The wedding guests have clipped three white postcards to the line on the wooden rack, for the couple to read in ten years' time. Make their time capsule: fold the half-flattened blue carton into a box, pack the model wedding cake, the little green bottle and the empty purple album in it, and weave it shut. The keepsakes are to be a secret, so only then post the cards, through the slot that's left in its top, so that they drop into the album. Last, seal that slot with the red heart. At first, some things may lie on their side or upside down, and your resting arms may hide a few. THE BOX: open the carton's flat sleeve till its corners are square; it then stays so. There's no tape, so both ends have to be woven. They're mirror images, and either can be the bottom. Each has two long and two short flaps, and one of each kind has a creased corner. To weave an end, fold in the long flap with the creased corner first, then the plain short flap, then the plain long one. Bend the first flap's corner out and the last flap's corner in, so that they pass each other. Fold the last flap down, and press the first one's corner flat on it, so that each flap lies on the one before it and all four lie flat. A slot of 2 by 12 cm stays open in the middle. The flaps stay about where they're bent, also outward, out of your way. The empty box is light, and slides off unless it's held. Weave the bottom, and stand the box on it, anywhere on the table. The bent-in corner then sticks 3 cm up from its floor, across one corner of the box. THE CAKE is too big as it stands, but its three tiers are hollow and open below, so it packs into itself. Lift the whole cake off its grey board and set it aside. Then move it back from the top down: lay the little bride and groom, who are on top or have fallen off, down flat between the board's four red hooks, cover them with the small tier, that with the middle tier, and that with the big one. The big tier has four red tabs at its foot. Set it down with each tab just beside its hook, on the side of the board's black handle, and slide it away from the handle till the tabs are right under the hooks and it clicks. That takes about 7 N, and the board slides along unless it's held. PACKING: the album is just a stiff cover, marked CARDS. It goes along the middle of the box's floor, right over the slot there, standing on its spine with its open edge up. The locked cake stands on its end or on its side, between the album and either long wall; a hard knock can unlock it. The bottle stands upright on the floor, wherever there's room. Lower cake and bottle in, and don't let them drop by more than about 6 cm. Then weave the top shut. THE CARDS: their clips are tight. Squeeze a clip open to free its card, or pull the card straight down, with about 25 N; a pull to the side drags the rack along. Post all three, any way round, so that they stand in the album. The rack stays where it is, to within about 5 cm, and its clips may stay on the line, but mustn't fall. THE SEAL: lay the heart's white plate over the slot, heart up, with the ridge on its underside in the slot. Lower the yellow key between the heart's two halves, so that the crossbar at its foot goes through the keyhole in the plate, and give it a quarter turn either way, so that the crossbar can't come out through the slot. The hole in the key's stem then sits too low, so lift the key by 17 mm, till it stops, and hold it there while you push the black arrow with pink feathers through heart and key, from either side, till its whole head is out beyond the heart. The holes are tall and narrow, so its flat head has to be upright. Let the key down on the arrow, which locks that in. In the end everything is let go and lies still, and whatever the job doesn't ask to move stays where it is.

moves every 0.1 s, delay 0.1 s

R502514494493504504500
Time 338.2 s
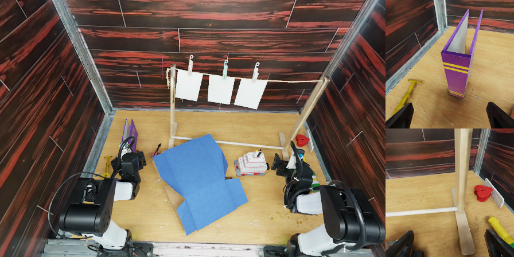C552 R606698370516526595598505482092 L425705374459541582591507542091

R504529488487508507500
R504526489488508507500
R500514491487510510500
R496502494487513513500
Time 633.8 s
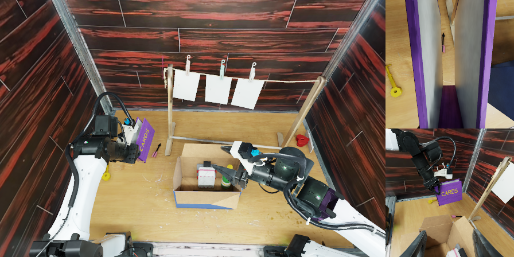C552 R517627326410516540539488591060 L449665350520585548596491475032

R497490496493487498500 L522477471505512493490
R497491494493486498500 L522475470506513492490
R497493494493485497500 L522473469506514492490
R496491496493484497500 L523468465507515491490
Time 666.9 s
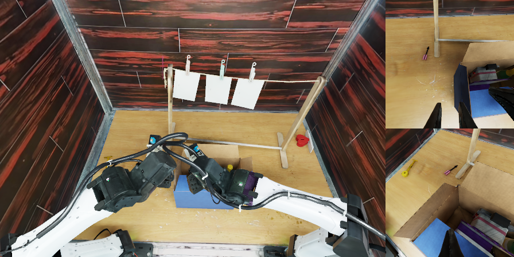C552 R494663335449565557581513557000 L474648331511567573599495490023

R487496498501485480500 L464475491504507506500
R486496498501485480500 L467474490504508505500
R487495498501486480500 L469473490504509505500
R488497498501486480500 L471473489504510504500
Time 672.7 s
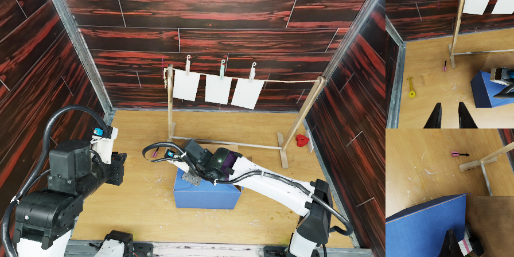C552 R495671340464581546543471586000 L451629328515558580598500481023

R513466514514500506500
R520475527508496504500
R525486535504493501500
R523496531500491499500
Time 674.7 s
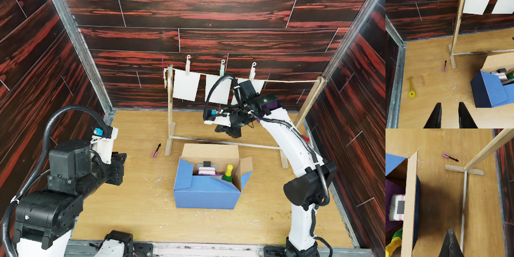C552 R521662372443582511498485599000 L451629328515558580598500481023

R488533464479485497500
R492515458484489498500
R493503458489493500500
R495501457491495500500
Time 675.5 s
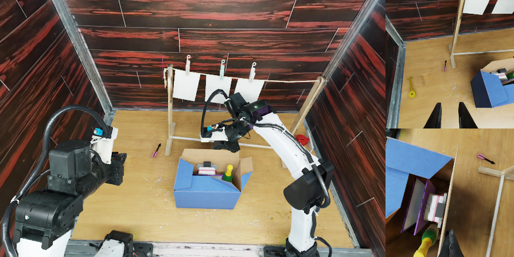C552 R520667352445583492485499599000 L451629328515558580598500481023

R494524472495500501500
R494529480495500500500
R494530486494500499500
R494527490494500499500
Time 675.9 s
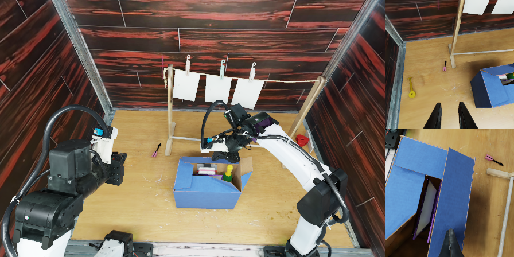C552 R519672346444582493485498599000 L451629328515558580598500481023

R495523491494500499500
R496519491494500499500
R497505491495500499500
R498495490494500498500
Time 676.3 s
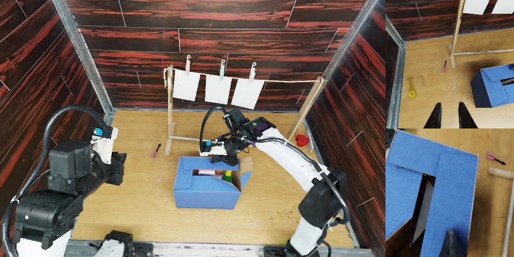C552 R518675346443582493485498599000 L451629328515558580598500481023

R498495490494499498500
R498497491494499498500
R499505491493500497500
R500509490493500497500
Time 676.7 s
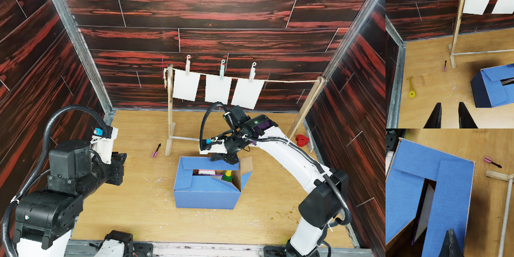C552 R518671346443582494485497599000 L451629328515558580598500481023

R499508492493500497500
R499508492494499497500
R499508494494499498500
R499508496496500498500
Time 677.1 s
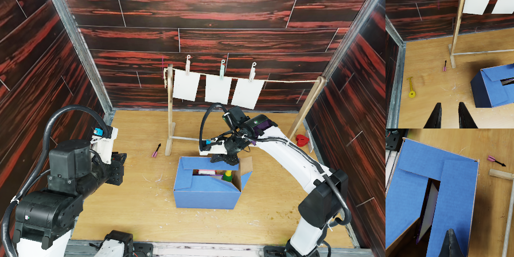C552 R518672344444583491485501599000 L451629328515558580598500481023

R499506498497500499500
R499502499
hold
hold
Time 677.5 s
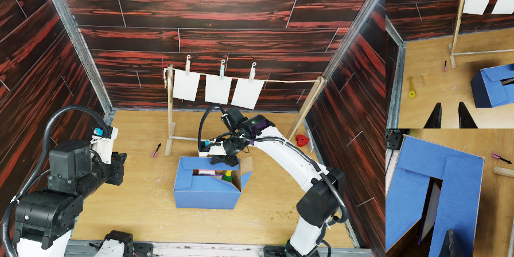C552 R518673344445583489485503599000 L451629328515558580598500481023

hold
hold
hold
R494487495502497498500
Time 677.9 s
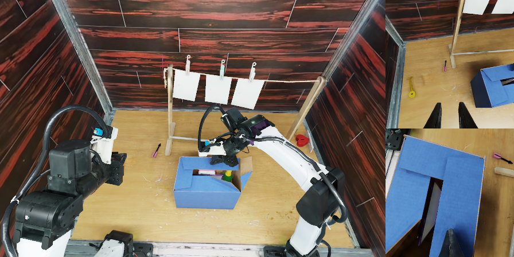C552 R518673344445583489485504599000 L451629328515558580598500481023

R489475489504494494500
R502471492507496492500
R522476496508500490500
R545488502507505488500
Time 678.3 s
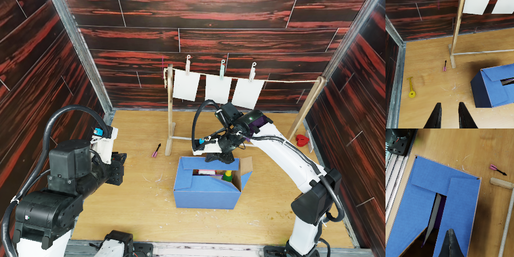C552 R513665341447584489479500598000 L451629328515558580598500481023

R555488507509508489500
R553483507511507492500
R553484503512507492500
R552488502511506491500
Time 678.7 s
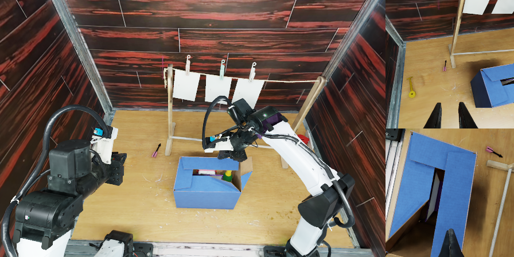C552 R527661344453588499488495599000 L451629328515558580598500481023

R549492502510506491500
R550492501509507490500
R552493499509507490500
R549493497509507490500
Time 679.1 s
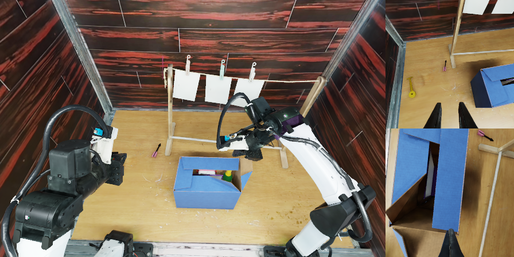C552 R542659345460591509496488599000 L451629328515558580598500481023

R551494494509506490500
R552496492509505489500
R543498493507504490500
R534508495505498492500
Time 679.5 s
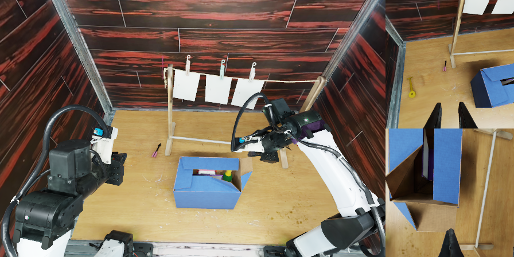C552 R554657343466593517501483598000 L451629328515558580598500481023

R525518496503491494500
R515532497500484496500
R506536501500478499500
R494530503501476502500
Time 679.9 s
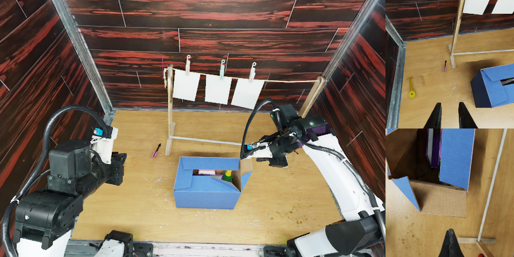C552 R559666341469594510490486599000 L451629328515558580598500481023

R488525505501477503500
R482510506501484502500
R478496504502490501500
R473487503503495501500
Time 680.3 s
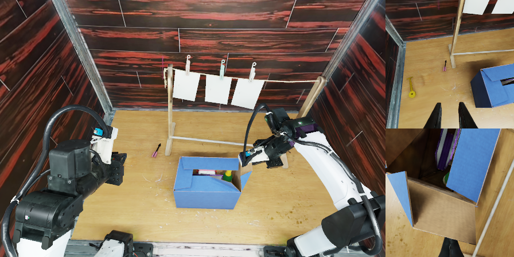C552 R555671343466594503474488596000 L451629328515558580598500481023

R470484503503497501500
R471493502
R472501503
R475511503499503498500
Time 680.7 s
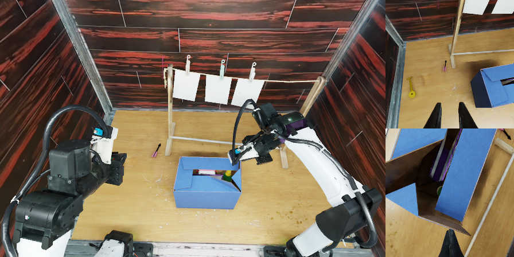C552 R544668343464593503469485594000 L451629328515558580598500481023

R478517506500503498500
R485523507502504499500
R490530508502503498500
R495529507502503498500
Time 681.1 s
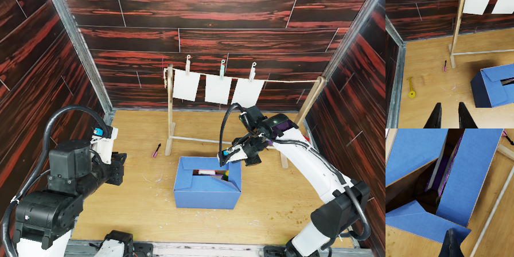C552 R537673344463593501470487595000 L451629328515558580598500481023

R498522507503502498500
R500508507503502498500
R501496506503502498500
R500485492503501498500
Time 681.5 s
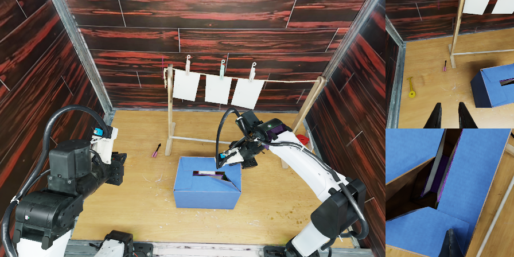C552 R537676344463593502471487595000 L451629328515558580598500481023

R500475478503501498500
R502472464502501497500
R505467458503502498500
R508469463503503498500
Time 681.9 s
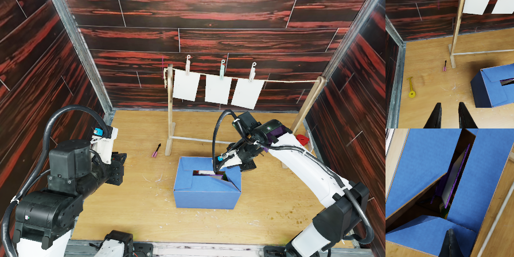C552 R533671336463593501469487594000 L451629328515558580598500481023

R508472464503504498500
R508475465502504497500
R508477467502504497500
R506482468503504498500
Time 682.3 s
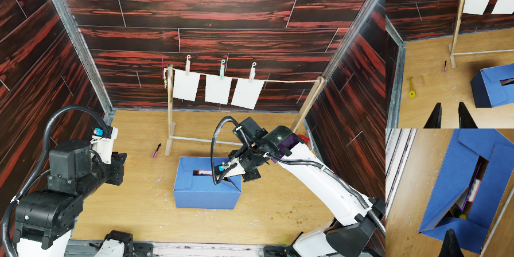C552 R532663324464593501469487594000 L451629328515558580598500481023

R504488469503504498500
R499508478503504498500
R496527489502505497500
R496530501502505498500
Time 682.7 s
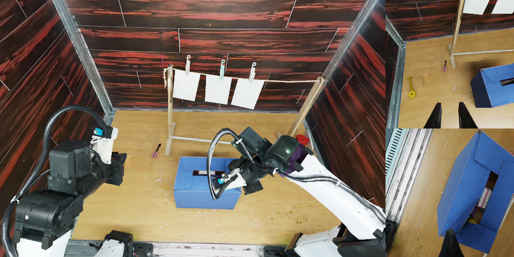C552 R531664314465594500468488594000 L451629328515558580598500481023

R496523515505505500500
R497515523506504502500
R504509530506503502500
R511505535505502501500
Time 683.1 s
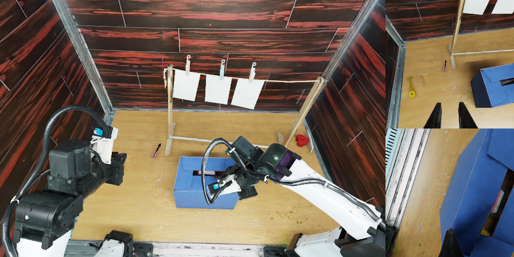C552 R530670317465594501471488595000 L451629328515558580598500481023

R515508535504500500500
R514510531504498500500
R509514524504497501500
R506518517504497501500
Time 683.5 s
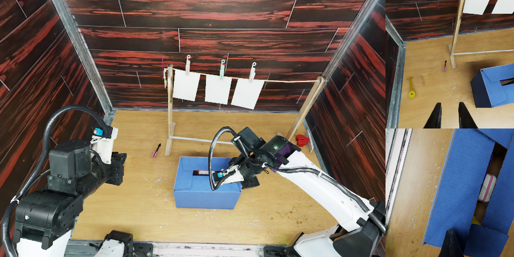C552 R535673326466594503474488596000 L451629328515558580598500481023

R504518511503497500500
R503515508503497500500
R502512508503498500500
R502501507503499499500
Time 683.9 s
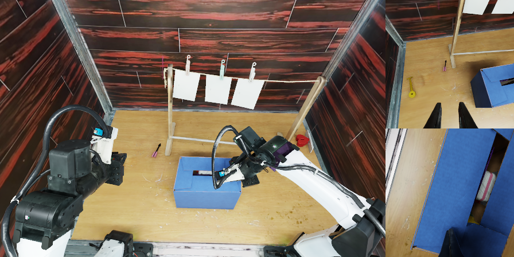C552 R535676328464593502472487595000 L451629328515558580598500481023

R502488506503500499500
R503488506503500499500
R504491505503500499500
R506498501
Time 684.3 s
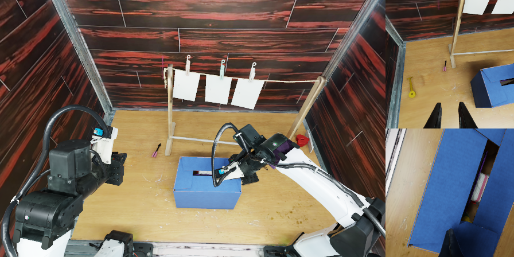C552 R534673329463593503472486595000 L451629328515558580598500481023

R506500501
R506500502
R506500502
R505499502
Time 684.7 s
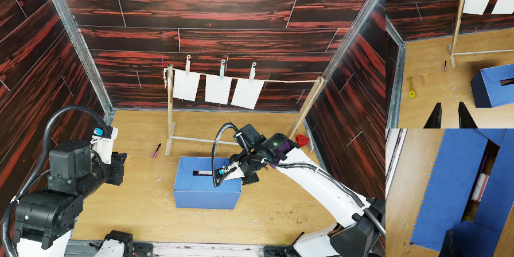C552 R535674329464593503471486595000 L451629328515558580598500481023

R504499502
R503499501
R502499501
R502499500
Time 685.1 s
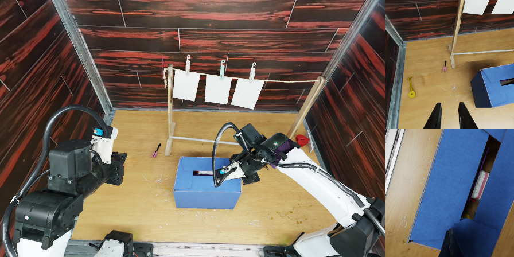C552 R535674329465594504471486595000 L451629328515558580598500481023

hold
hold
hold
hold
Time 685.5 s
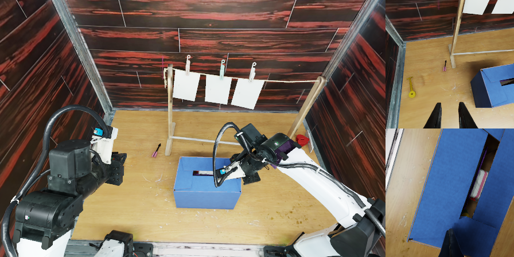C552 R536673329465594505471485595000 L451629328515558580598500481023

hold
hold
hold
hold
hold
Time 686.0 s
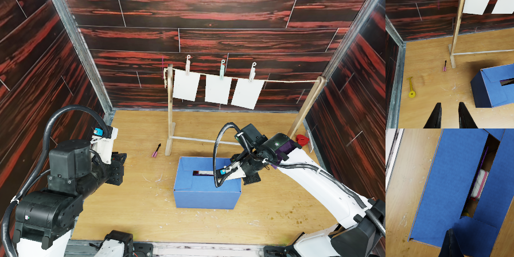C552 R536673329465594504471485595000 L451629328515558580598500481023

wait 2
R503495497498500499500 L506510498495504499493
R506490493496499497500 L512520496490507498493
R509486502499492500500 L519533496484511498488
R509484514503486504500 L524543497480513498490
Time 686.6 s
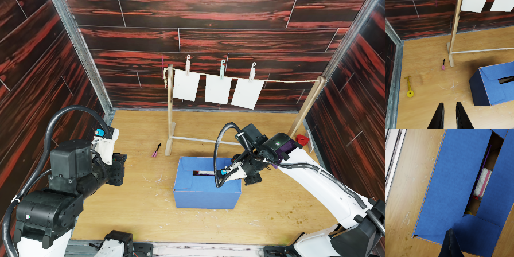C552 R537671328466594503470486594000 L452632327519562576597497478013

R507491515503486505500 L521537499483512499494
R511502517501486504500 L519534499484511499495
R516510518500486503500 L518530498486510499495
R520513521500487503500 L519531496486511498500
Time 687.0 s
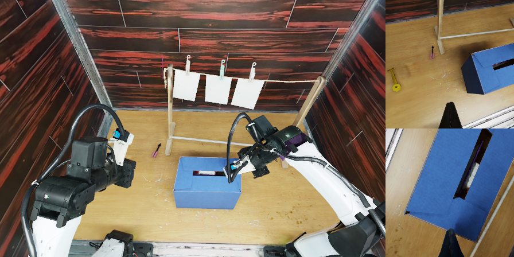C552 R544670335463593504462481590000 L458643327527573563595492469000

R520518527500490503500 L520534496484512498500
R515523527499490504500 L520535497483512498500
R511525528499491504500 L520533496484512498500
R507526522497494503500 L522536496483513498500
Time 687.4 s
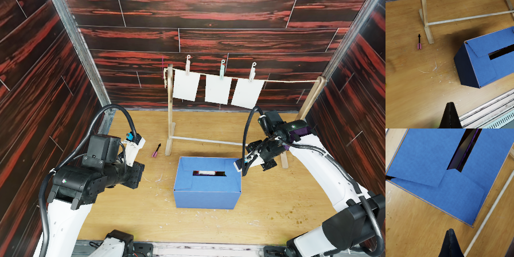C552 R552675344461592503458480588000 L463653327533582547591486462000

R505524515495497502500 L523539495482514498500
R501518507495499502500 L519531495485512498500
R498512503495499502500 L520531496486513497500
R496508501496499502500 L521529496486512496500
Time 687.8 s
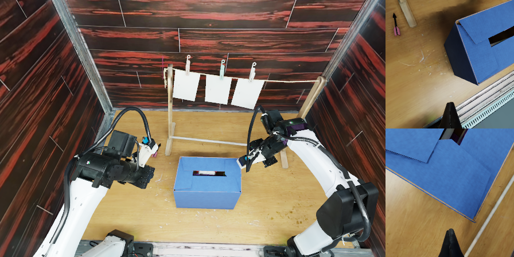C552 R555680347461592501457481588000 L469664326537588529587478455000

R496507500497499502500 L520528496487512497500
R496506500497499501500 L517526496487510497500
R496506500496499501500 L514521496490509497500
R496506500496499501500 L513518496491508497500
